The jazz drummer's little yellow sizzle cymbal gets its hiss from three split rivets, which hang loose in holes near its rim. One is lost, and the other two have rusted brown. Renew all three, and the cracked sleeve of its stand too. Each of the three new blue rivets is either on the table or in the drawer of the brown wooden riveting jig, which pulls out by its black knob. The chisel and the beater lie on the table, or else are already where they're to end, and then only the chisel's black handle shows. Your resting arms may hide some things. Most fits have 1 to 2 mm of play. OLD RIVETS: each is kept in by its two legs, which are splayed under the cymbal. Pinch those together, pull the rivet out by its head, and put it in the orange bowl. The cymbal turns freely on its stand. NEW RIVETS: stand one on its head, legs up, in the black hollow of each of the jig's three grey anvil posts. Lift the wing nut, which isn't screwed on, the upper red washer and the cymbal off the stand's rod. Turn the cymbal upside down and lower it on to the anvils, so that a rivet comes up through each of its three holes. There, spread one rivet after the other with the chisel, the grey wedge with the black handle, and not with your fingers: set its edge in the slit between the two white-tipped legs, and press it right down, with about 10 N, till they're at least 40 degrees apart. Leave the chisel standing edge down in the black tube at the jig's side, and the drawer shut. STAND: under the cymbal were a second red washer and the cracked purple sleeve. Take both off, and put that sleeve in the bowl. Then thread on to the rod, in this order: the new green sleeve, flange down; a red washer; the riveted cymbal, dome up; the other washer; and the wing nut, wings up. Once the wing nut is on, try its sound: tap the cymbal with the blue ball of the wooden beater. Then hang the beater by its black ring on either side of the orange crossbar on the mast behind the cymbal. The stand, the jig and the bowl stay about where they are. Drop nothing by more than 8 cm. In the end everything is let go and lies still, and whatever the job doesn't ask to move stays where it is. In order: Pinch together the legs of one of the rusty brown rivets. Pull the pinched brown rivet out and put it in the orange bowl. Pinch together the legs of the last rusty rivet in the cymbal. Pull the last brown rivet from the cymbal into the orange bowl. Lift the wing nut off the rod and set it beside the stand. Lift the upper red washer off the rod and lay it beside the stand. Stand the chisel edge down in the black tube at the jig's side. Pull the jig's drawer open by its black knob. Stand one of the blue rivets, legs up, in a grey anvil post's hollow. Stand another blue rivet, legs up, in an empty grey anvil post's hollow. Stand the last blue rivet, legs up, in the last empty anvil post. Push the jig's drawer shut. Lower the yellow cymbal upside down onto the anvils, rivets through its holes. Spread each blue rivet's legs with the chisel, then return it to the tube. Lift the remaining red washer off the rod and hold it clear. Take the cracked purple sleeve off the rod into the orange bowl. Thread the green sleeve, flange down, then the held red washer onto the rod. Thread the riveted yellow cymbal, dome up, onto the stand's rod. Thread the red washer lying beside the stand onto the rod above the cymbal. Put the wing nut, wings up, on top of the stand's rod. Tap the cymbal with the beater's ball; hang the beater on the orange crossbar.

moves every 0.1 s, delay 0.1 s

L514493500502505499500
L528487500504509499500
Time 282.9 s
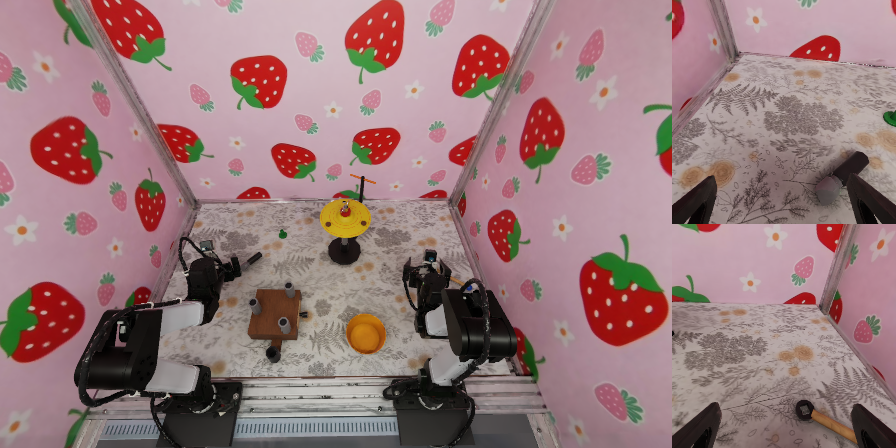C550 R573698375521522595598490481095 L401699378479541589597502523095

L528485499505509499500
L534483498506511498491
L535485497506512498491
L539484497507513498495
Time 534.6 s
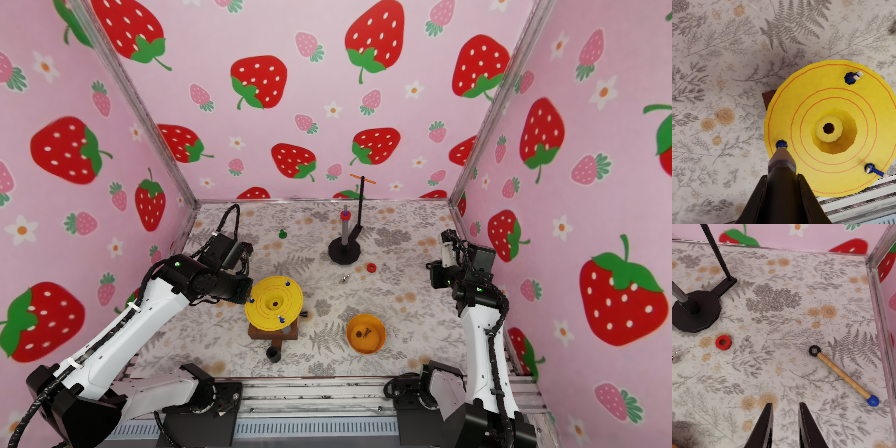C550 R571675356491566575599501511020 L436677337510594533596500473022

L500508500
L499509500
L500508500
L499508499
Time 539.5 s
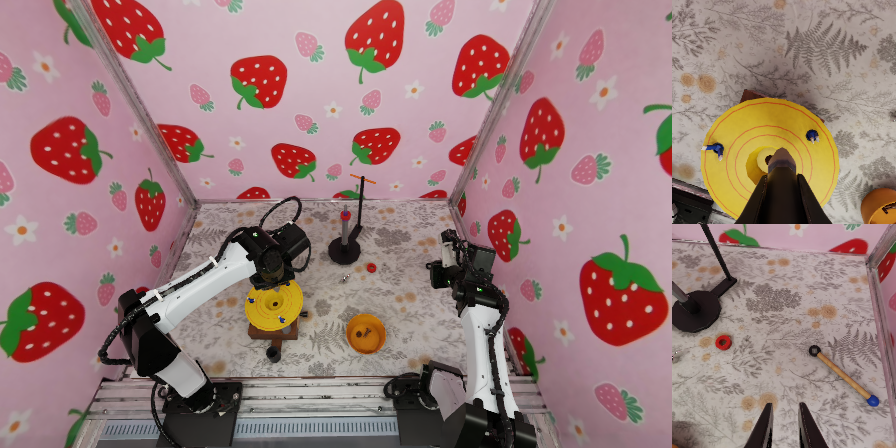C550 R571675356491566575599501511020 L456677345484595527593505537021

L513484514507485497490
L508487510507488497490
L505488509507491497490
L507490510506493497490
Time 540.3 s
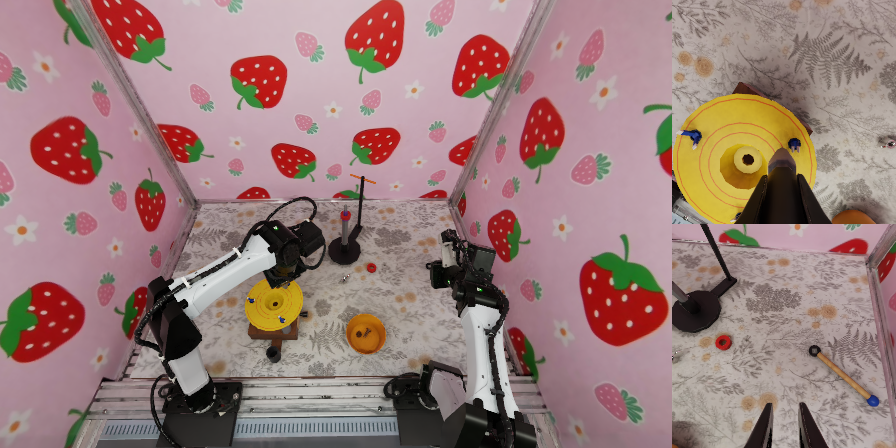C550 R571675356491566575599501511020 L461680348478594524583506556021

L505485510507498497490
L505485510507499497490
L505485510506499497490
L506485509506500497490
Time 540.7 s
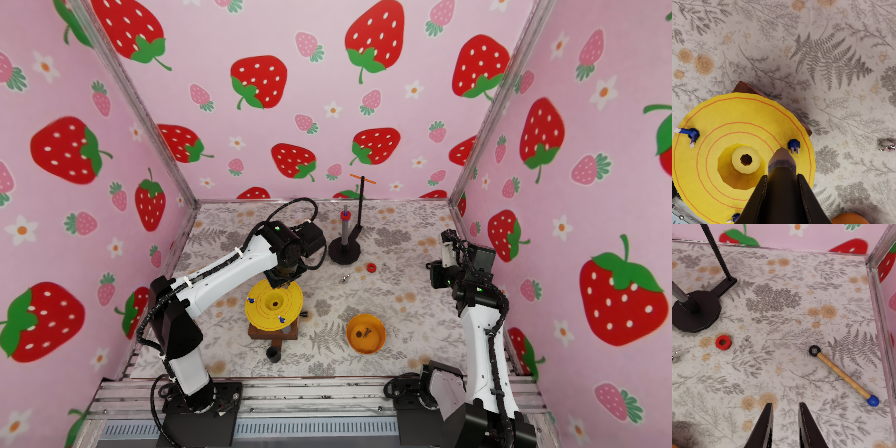C550 R571675356491566575599501511020 L461680348478594525582505557021

L505487508505500497490
L502493504503500499490
L500497502
L500498501
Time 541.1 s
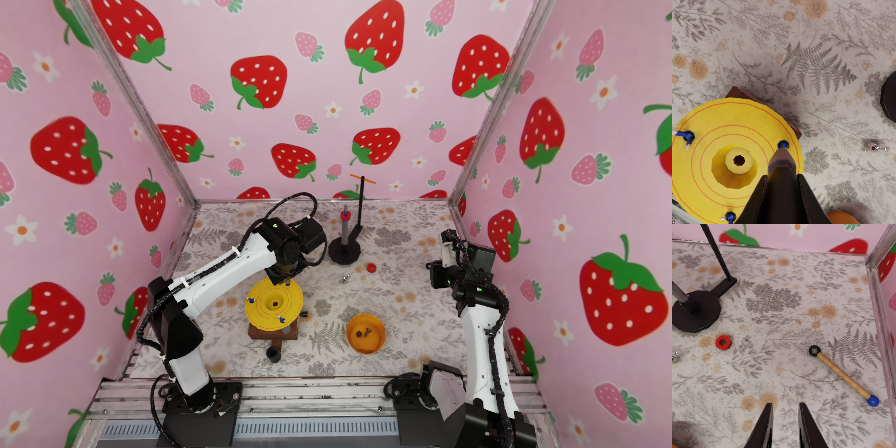C550 R571675356491566575599501511020 L462677350479594529582501557021

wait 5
L501501500
L501503500
L501505500
L501507500
L501507500
L500506499
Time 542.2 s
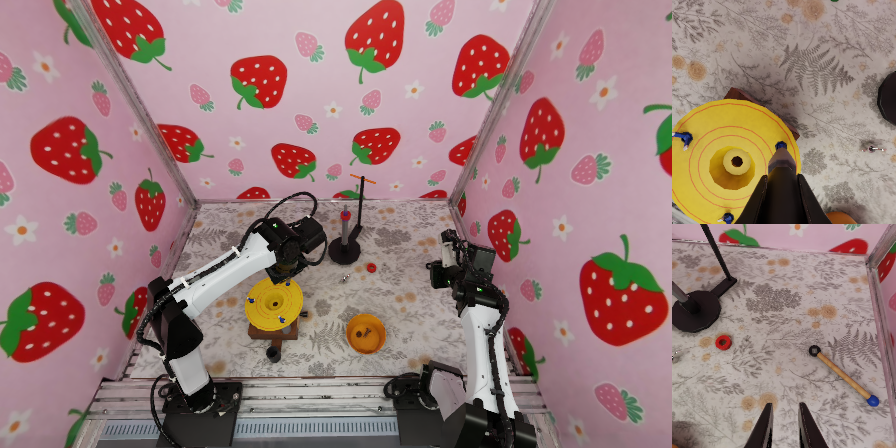C550 R571675356491566575599501511020 L462677351480593529582500557021

L500505498
L499505498
L499505498
L499504499
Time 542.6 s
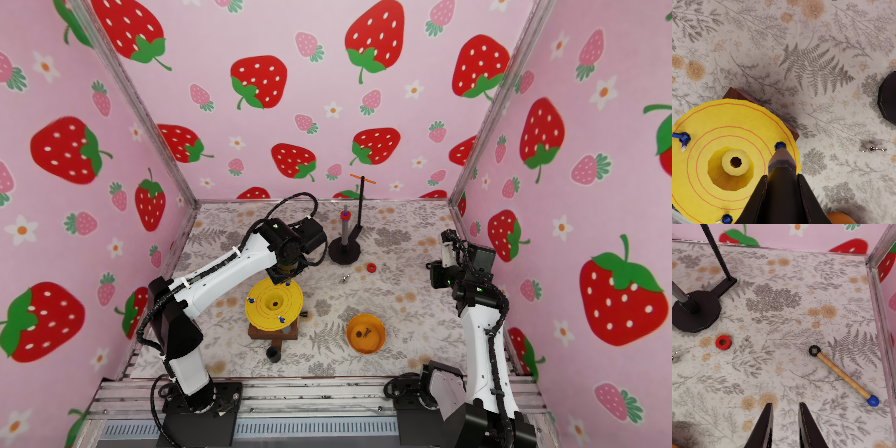C550 R571675356491566575599501511020 L462677351480593529582500557021

hold
hold
hold
hold
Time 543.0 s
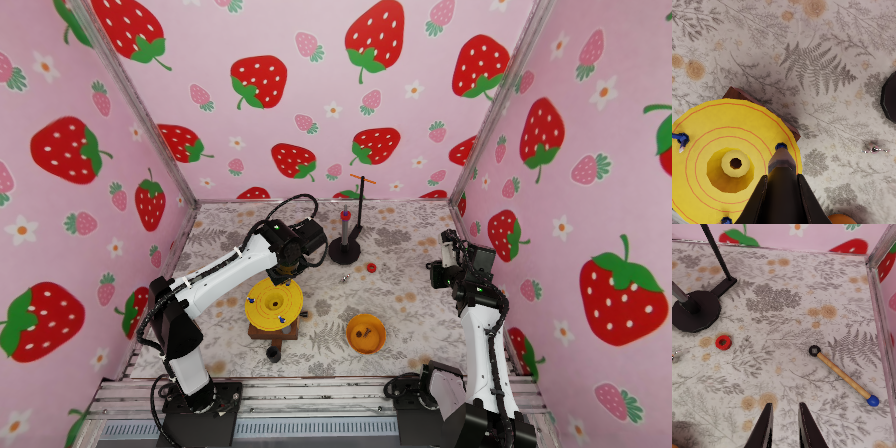C550 R571675356491566575599501511020 L462678351479593529582500557021

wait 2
L500500499
L500501499
L500502499
L500502500
L500501500
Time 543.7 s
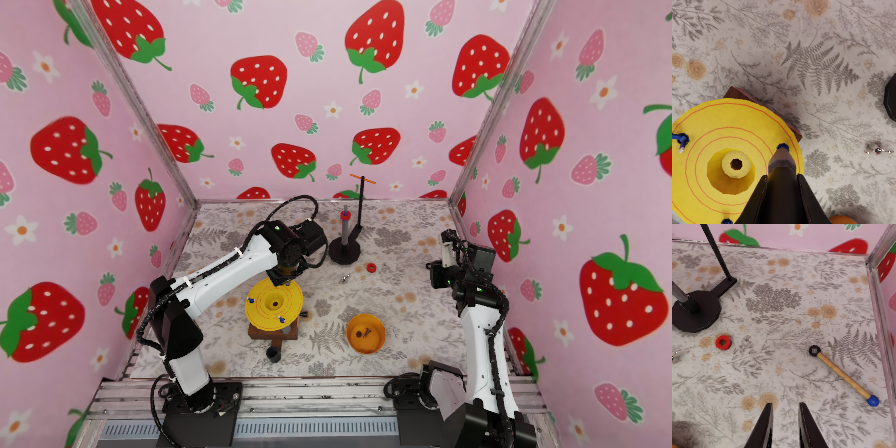C550 R571675356491566575599501511020 L462679351479593529582501557021

L500501499
L501505500501500499490
L502507501501500498490
L503510502
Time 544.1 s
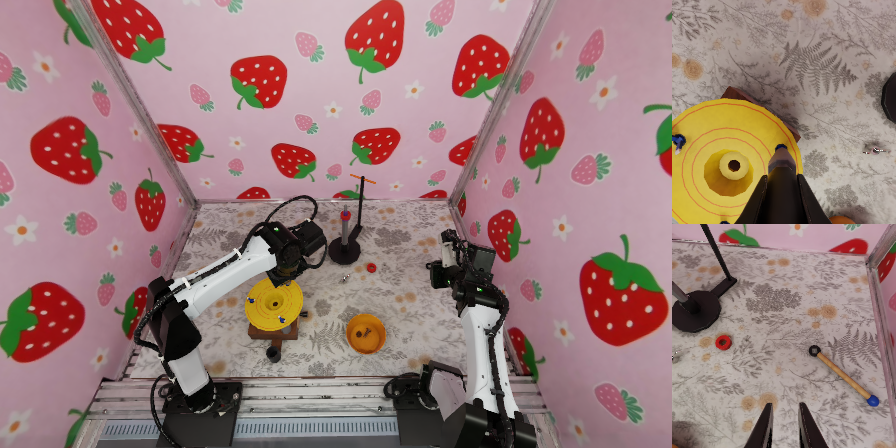C550 R571675356491566575599501511020 L462679351480593530582499557021

L502512501
L501515500
L500517499498500502490
L500516498497500502490
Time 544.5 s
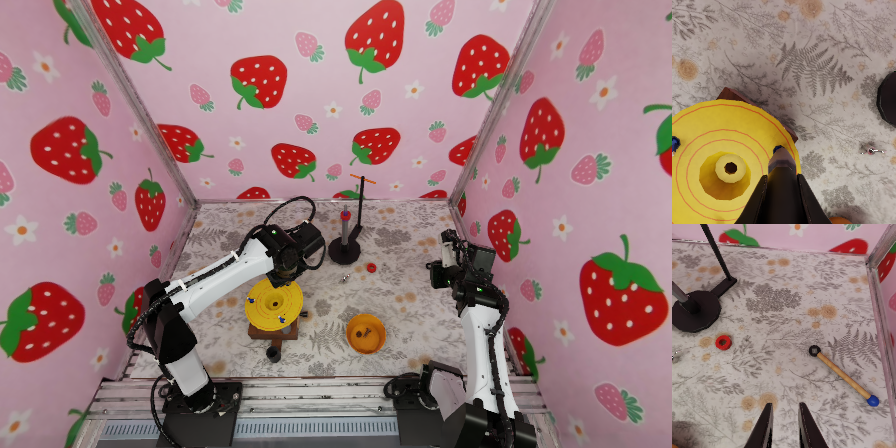C550 R571675356491566575599501511020 L462680351482593533582496557021

L500515498496500503490
L499514498496500503490
L499514497496500503490
L499514497496500503490
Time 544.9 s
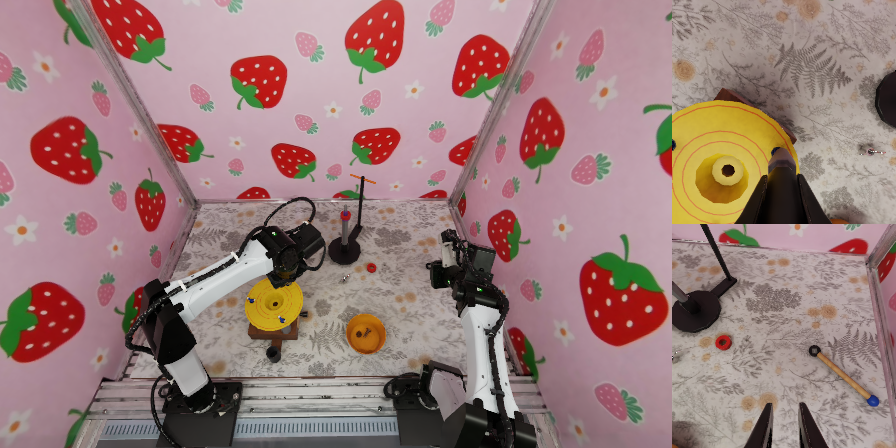C550 R571675356491566575599501511020 L462681351482593533582495557021

L499513497496500503490
L498512497495500503490
L499511497496500502490
L499509497496500502490
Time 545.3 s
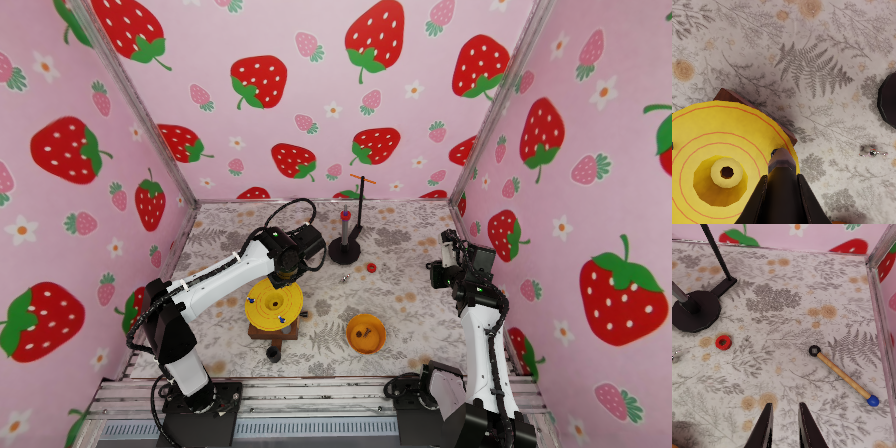C550 R571675356491566575599501511020 L462682351481593533582497557021

L501506497497500501490
L501504498
L501504498
L501504498
L501504498
L501504498
L501504498
L501504498
L501504498
L501504498
L501504498
L501494497
L501485496
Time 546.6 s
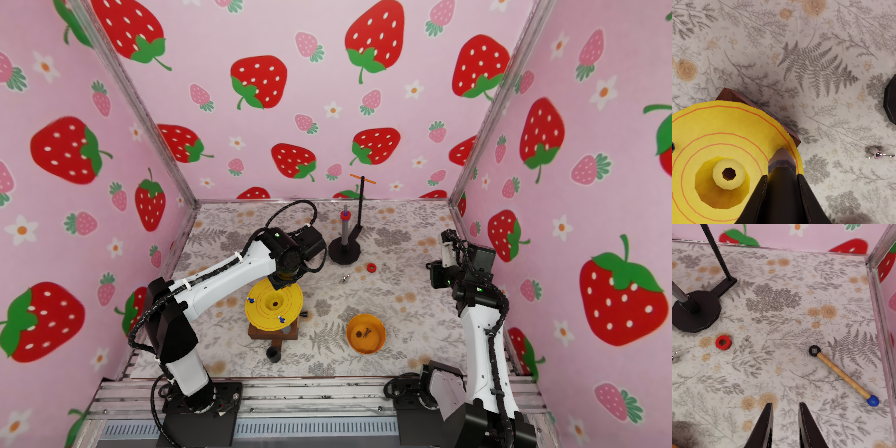C550 R571675356491566575599501511020 L462683351480593532582498557021

L500476496
L500467496
L497460492
L494457489503501497490
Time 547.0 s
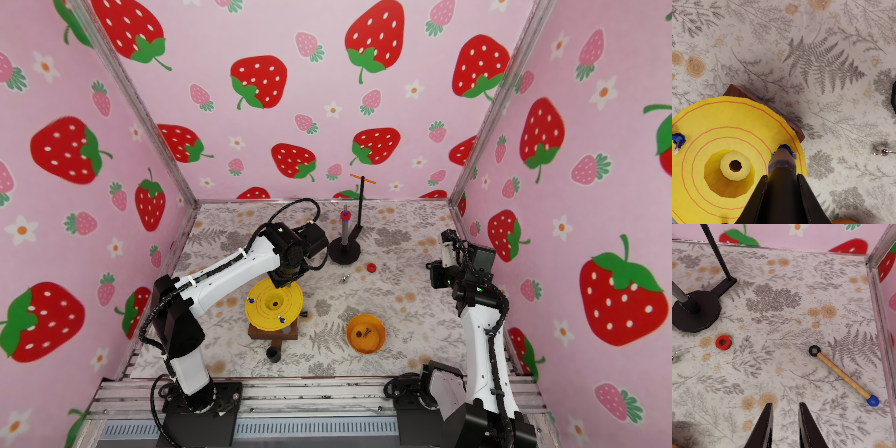C550 R571675356491566575599501511020 L462680350478594527582503557021

L488468476503503498490
L484475465503504497490
L486477471505503496490
L485480470505503495490
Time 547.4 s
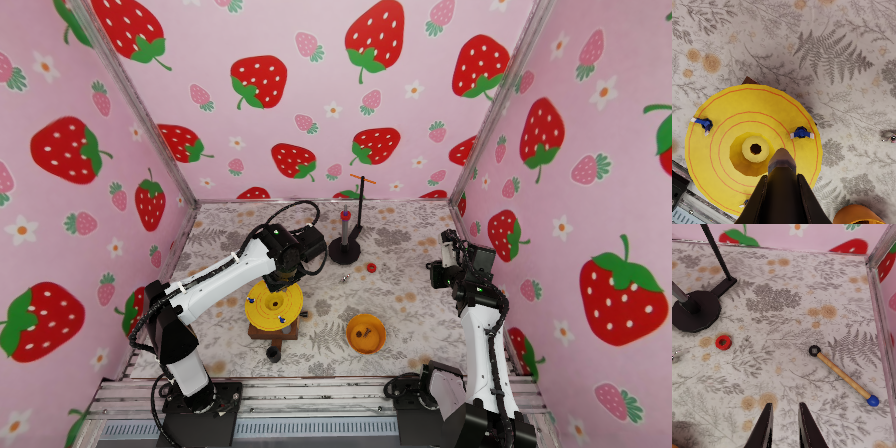C550 R571675356491566575599501511020 L459676341477594525584506554021

L486485471506503495490
L484491465505504495490
L486490464506505493490
L488490465507505492490
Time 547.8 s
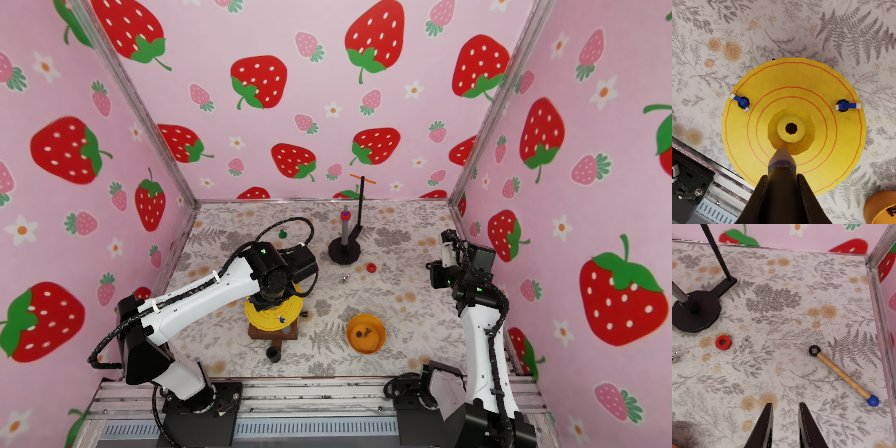C550 R571675356491566575599501511020 L453678329476594525587509549021

L488492465507504492490
L493491477506502493490
L494496477506502493490
L494500474505502493490
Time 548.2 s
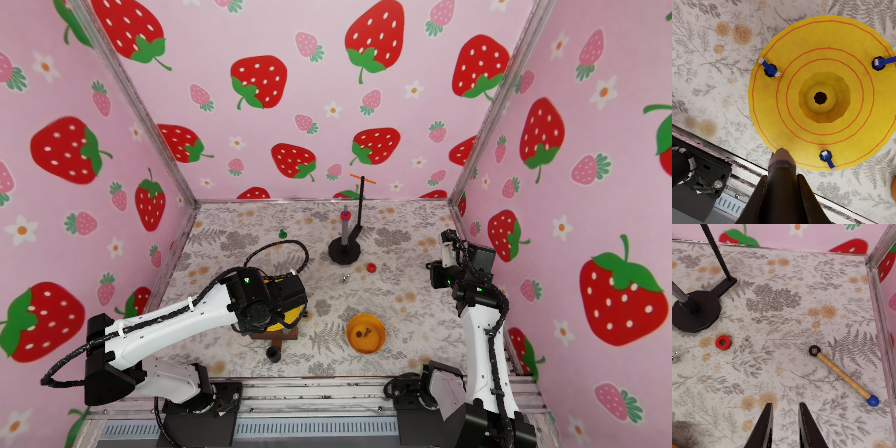C550 R571675356491566575599501511020 L450679318479594528590507544021

L492505466505504494490
L496498478505502492490
L505507488505501491490
L512515495504500492490
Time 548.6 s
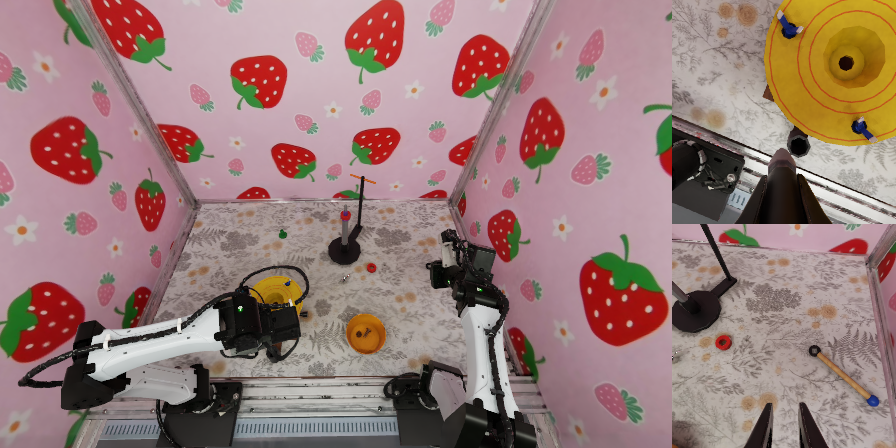C550 R571675356491566575599501511020 L447684308481594530592507538021

L516521495504502493490
L519515498504502491490
L518512502504501490490
L516509505504500491490
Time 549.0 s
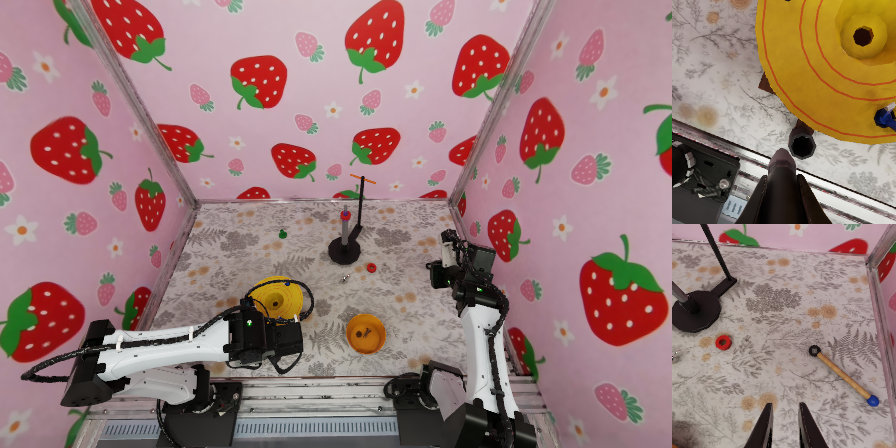C550 R571675356491566575599501511020 L448692305480593530593508536021

L514508505504500492490
L513505505503500492490
L512502505503500492490
L511500505503500492490
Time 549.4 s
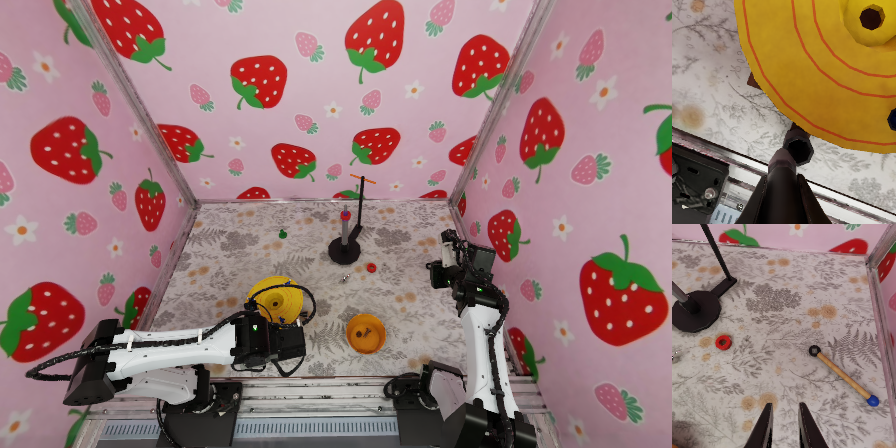C550 R571675356491566575599501511020 L450698305482593531593506536021

L511500505503500493490
L510501504503500494490
L510500504503501494490
L510497504503500494490
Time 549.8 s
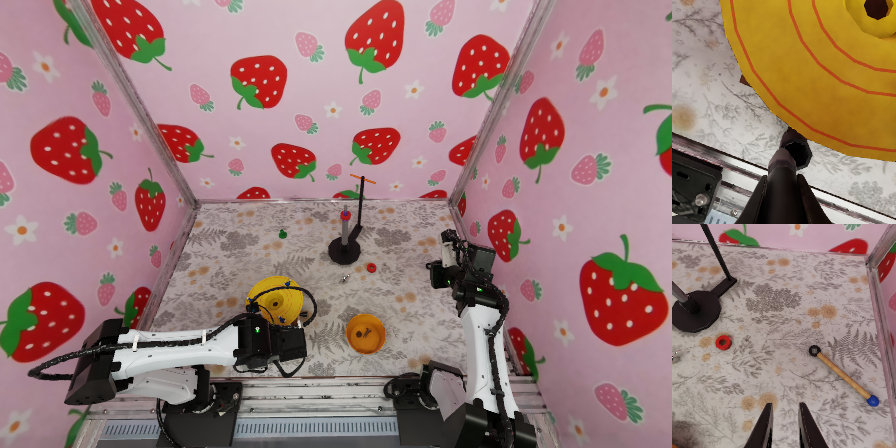C550 R571675356491566575599501511020 L450700305482593531593506536021

L509494505503500493490
L509492505503500493490
L508491504503500494490
L508492504503501494490
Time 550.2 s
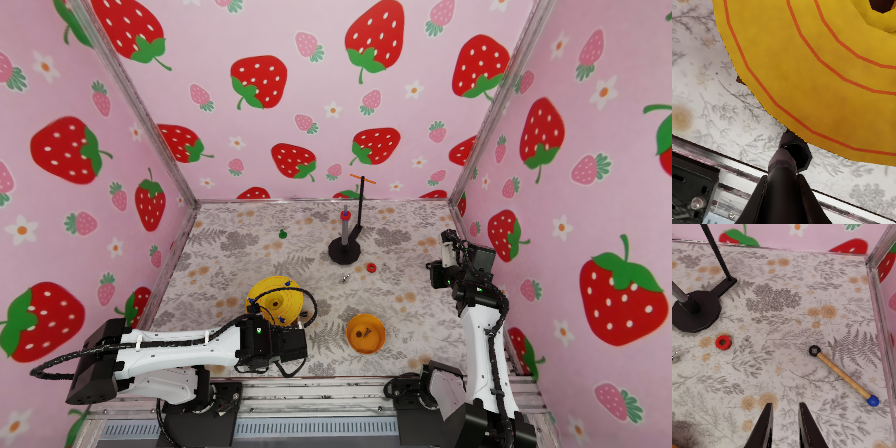C550 R571675356491566575599501511020 L450701306482593531593506536021

L508492504503501494490
L508492504503500494490
L506492504503500495490
L504494503502500497490
L502495503
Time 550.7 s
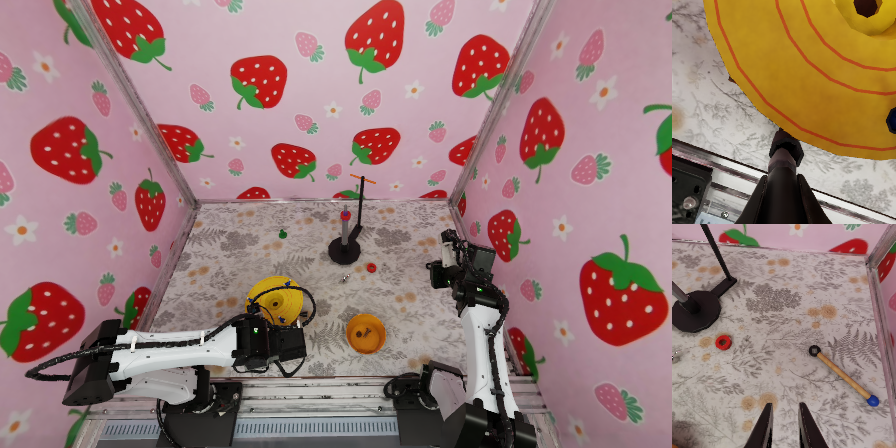C550 R571675356491566575599501511020 L452700306487594532593501536021

L502496502
L502496502
L502497501
L500498501
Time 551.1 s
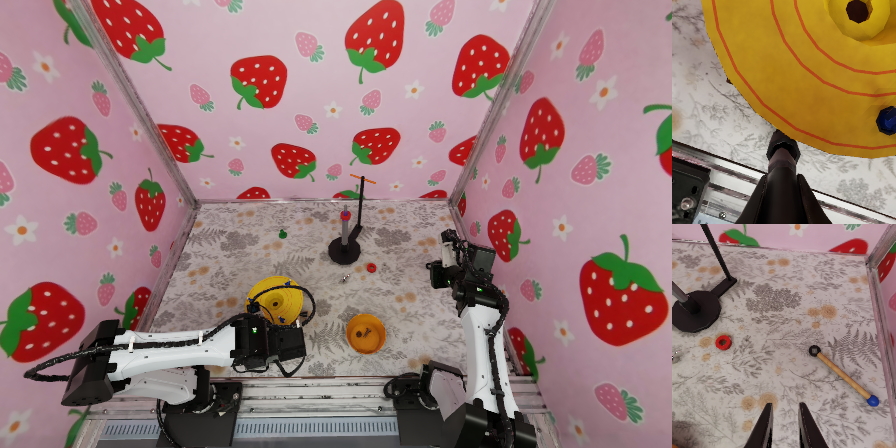C550 R571675356491566575599501511020 L453699306488594533593499536021

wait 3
L499503500
L498506500
L498507500
L498507500
L498507500
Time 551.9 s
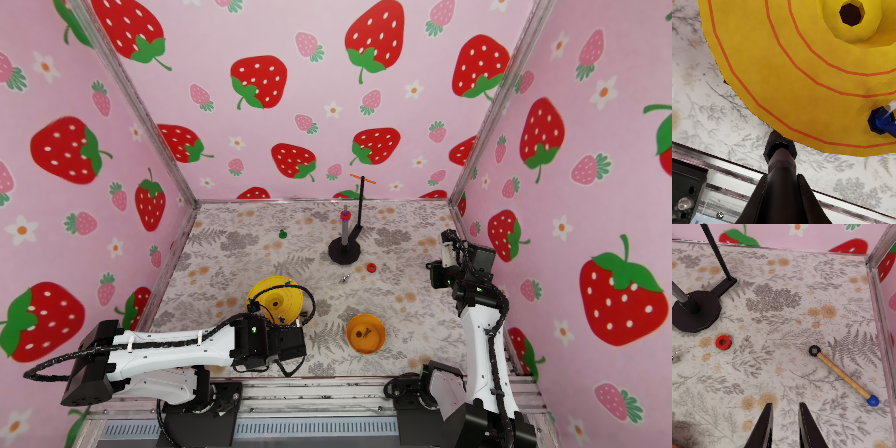C550 R571675356491566575599501511020 L453699307489594534593498536021

L497508500
L497510500
L497510500
L499509500
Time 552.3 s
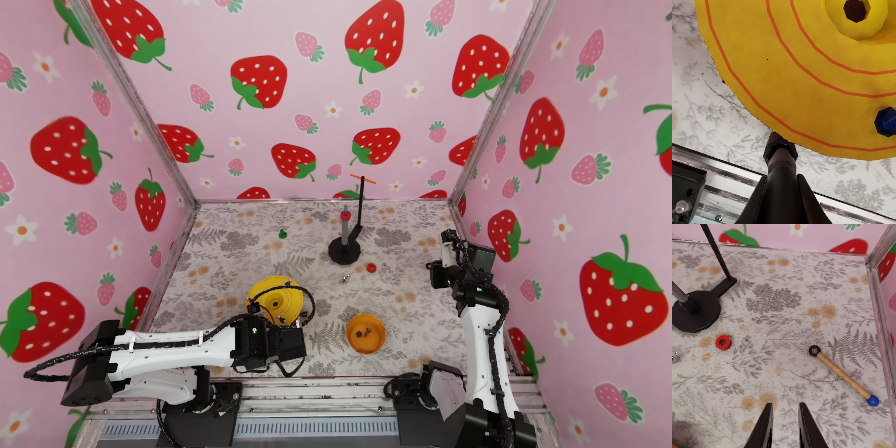C550 R571675356491566575599501511020 L453701307488594533593499536021

L499508501
L498508500
L498507500
L499505500
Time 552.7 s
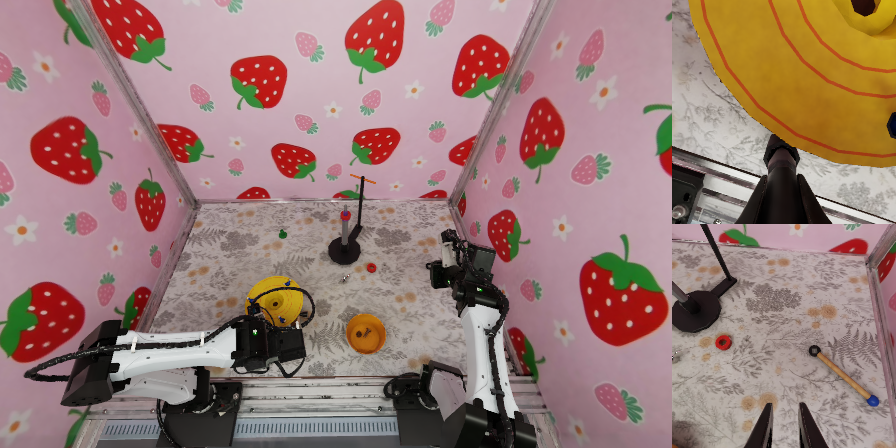C550 R571675356491566575599501511020 L452702307489593534593498536021

L499504500
L499504500
L499504500
L499503500
L499503500
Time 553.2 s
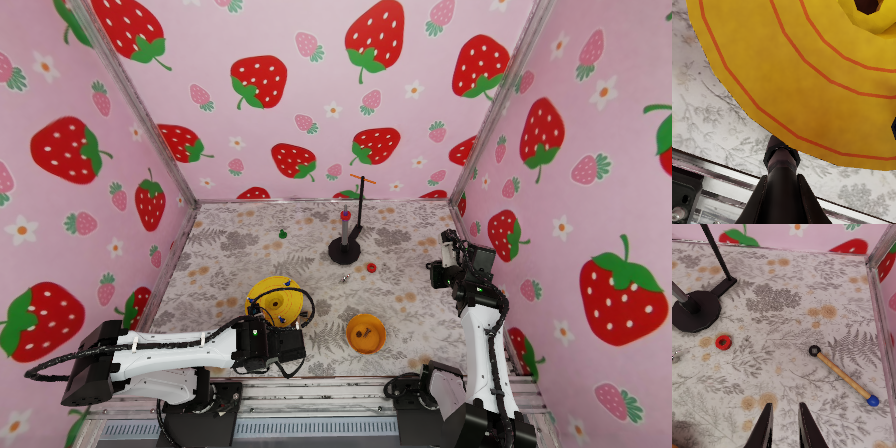C550 R571675356491566575599501511020 L452703307489593534593498536021

hold
hold
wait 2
L501502500499507501490
L503502500499514501490
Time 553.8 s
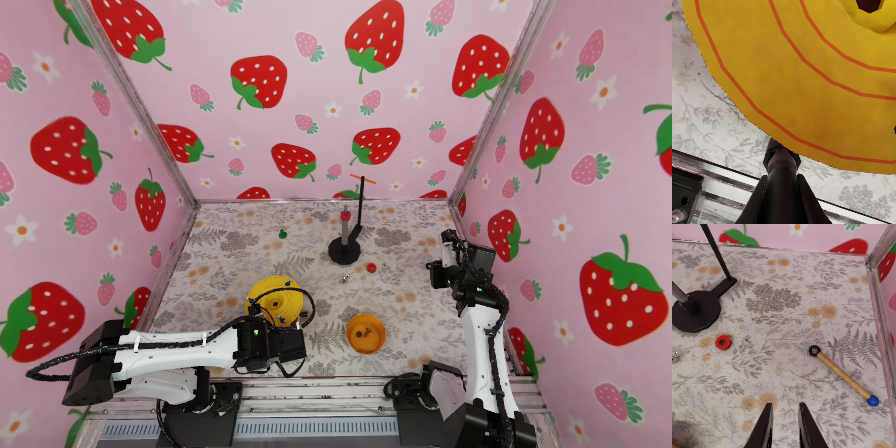C550 R571675356491566575599501511020 L452703307488593534594499535021

L503503500499516500490
L503504500500516499490
L504507500500512498490
L505509500500509497490
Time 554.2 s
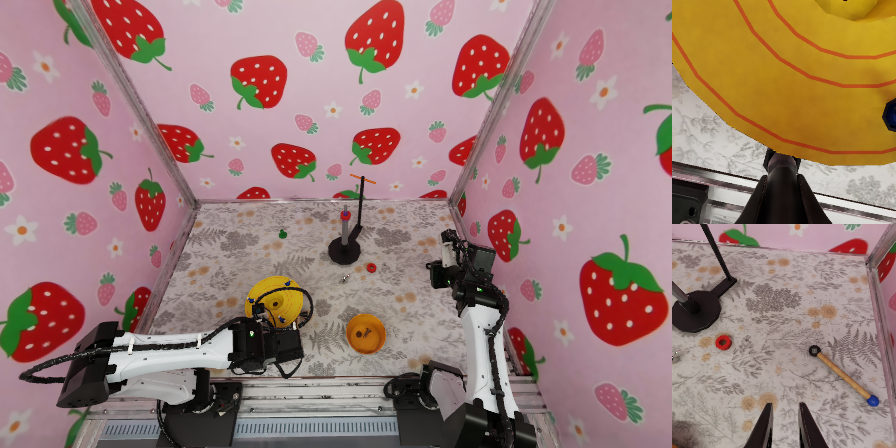C550 R571675356491566575599501511020 L452705307492593535598500521021

L505508500500505497490
L505508500500503497490
L505506500500502497490
L503506500
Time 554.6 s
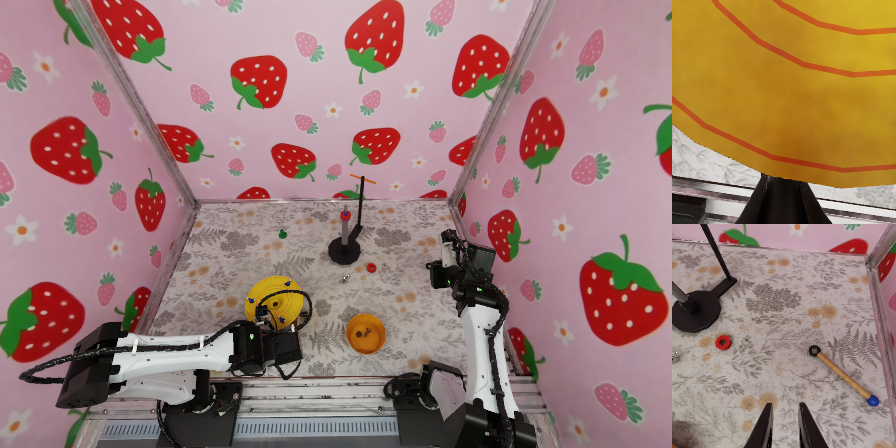C550 R571675356491566575599501511020 L452708307494594535599500517021

L502506499500500498490
L501506499500500499490
L500506499499500500490
L500504499
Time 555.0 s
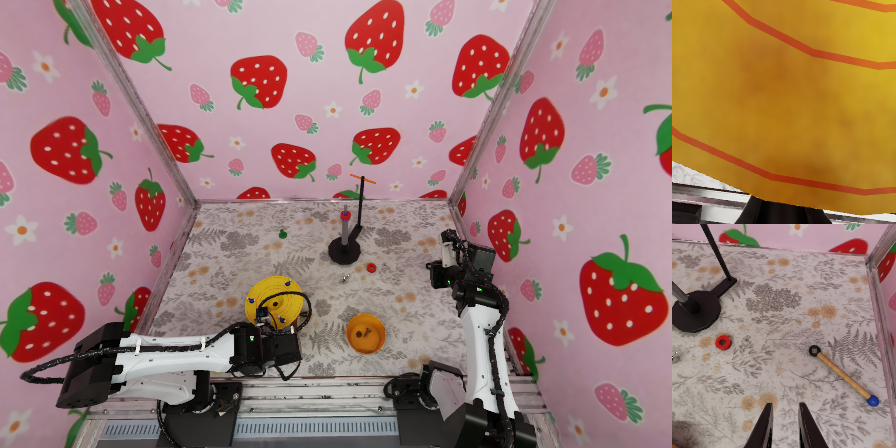C550 R571675356491566575599501511020 L452710307495594535599499517021

L500502499
hold
hold
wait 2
L500501499500500500531
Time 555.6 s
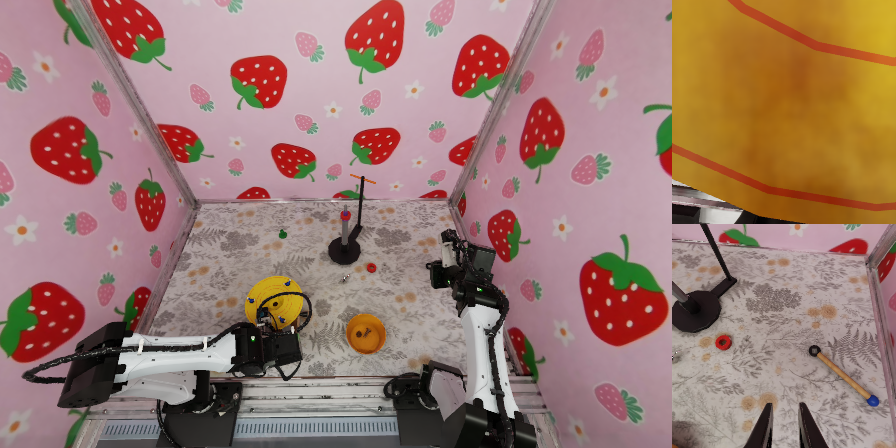C550 R571675356491566575599501511020 L452711307494594535599500517021

L500501499500500500531
L500500499500500500520
hold
hold
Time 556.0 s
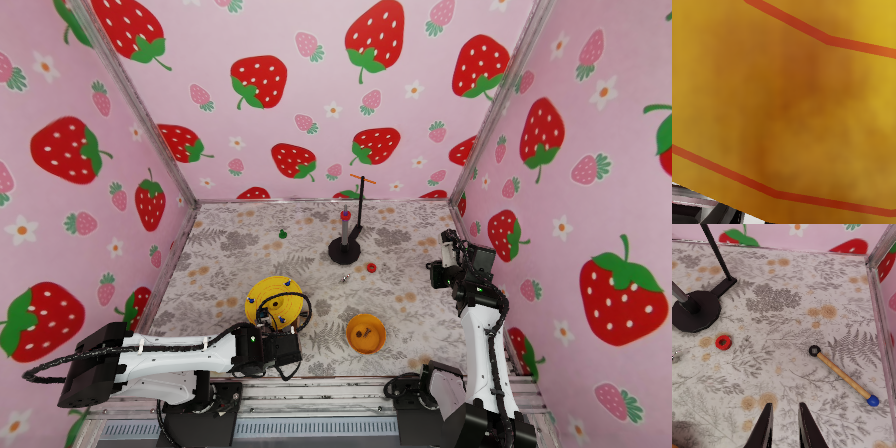C550 R571675356491566575599501511020 L452711307494594534599500517051

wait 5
R487498508499498500500 L501495500
R475495516499497499500 L501491500
R472493519499496499500 L500489500
R472487523501498499508 L501486500
R474483526502500500508 L501485500
